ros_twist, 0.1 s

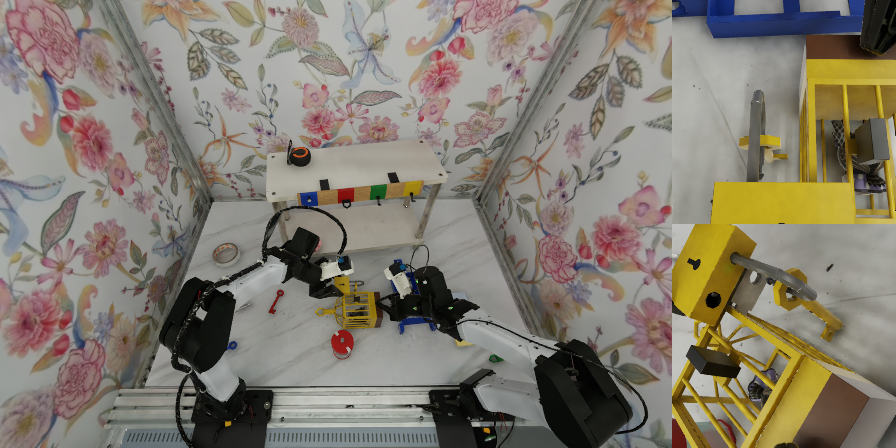R 242 -87 93, 33 73 -60, 49 -68 -55, 0. L 292 30 106, 2 -71 -71, -100 -5 1, 54. Camera -110 31 878, 64 1 -77, 0 -100 -1

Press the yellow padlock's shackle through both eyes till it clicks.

right_twist: {linear: {x: 0.000, y: 0.000, z: 0.000}, angular: {x: 0.00, y: 0.00, z: 0.00}}
right_gripper: {position: 0.000}
left_twist: {linear: {x: -0.004, y: 0.001, z: 0.001}, angular: {x: 0.00, y: 0.00, z: 0.00}}
left_gripper: {position: 0.014}
